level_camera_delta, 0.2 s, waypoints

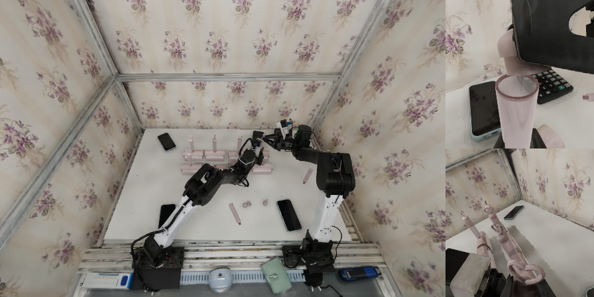R 226 693 639, -92 11 37, 38 36 85, 21. L 215 773 641, 56 10 82, 83 0 -56, 20. Camera 875, 1 77 63, 100 -1 0

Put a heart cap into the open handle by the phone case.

R500515502498499500494 L500500500500500500495
